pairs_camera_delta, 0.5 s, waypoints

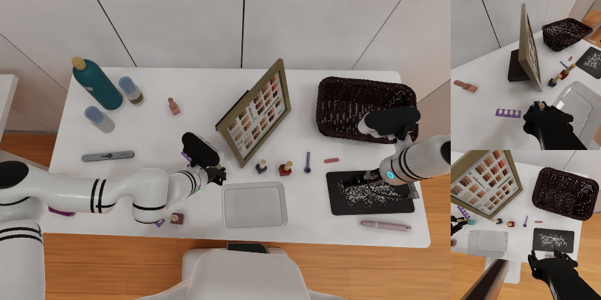R 326 78 646, 3 27 96, 99 -16 2, 62. L -18 54 775, 35 -10 93, 76 61 -22, 15. Camera 850, -3 -31 -95

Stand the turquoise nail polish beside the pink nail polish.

L: position x=-147 y=-78 z=+30 rotation rx=-0.4 ry=-3.3 rz=-9.4 grip=-15
